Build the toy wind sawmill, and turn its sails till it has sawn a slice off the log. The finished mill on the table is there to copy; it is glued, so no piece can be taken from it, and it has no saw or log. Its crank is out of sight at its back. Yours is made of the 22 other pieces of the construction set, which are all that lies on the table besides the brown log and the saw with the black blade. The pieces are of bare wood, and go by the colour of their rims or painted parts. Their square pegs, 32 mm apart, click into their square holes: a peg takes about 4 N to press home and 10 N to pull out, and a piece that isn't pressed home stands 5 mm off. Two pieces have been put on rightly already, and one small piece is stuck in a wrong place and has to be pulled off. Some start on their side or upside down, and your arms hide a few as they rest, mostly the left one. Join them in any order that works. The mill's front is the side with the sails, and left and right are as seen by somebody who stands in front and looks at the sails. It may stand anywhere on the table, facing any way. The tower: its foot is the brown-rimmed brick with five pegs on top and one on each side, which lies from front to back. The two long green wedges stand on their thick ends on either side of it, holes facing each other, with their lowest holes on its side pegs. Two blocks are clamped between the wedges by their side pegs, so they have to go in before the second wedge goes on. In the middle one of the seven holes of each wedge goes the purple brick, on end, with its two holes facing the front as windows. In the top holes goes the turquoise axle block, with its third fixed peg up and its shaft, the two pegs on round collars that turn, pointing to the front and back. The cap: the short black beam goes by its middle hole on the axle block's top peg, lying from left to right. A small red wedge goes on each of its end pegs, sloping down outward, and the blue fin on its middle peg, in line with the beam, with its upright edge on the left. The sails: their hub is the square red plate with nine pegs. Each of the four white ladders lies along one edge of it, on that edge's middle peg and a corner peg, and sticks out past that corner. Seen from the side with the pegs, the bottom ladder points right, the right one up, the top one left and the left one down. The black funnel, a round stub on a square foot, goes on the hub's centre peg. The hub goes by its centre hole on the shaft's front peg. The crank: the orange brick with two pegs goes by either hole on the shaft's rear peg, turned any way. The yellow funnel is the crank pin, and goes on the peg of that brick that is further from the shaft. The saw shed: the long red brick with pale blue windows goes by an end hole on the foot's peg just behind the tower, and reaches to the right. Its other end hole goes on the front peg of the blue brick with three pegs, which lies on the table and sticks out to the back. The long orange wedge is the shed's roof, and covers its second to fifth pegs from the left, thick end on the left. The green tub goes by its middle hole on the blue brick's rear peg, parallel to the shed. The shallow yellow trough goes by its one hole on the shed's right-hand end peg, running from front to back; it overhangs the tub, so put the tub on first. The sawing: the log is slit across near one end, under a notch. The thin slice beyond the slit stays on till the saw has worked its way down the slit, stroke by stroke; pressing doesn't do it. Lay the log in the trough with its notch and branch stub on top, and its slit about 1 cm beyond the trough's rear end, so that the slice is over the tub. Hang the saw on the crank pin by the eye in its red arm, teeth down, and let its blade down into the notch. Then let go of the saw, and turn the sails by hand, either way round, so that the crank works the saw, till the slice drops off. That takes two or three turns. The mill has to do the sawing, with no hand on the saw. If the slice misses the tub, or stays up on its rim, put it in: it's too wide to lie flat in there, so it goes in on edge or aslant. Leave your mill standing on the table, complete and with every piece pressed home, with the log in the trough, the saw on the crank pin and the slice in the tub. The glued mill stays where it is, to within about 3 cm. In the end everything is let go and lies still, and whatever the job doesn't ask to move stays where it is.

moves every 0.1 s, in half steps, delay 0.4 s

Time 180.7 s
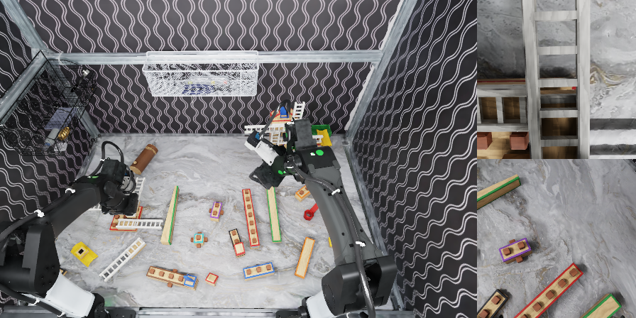C552 R511659364444571543558496582070 L404710359499597525600502497031

hold
L498502501
L498504501
L496504501
L494506498
L494508498
L496510499
L496510499
L496512499
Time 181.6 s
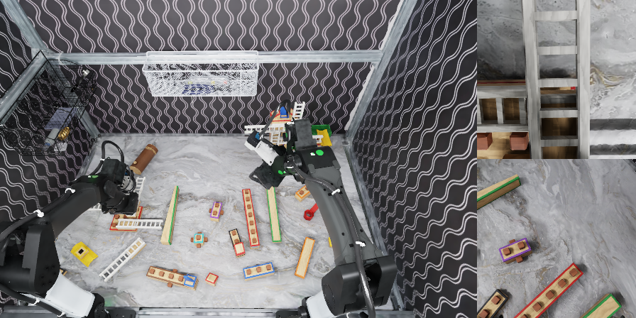C552 R511659364444571543558496582070 L405710359499597525600502497031

L496514499
L496516499
L497516497
L495518497
L495520495
L495522495
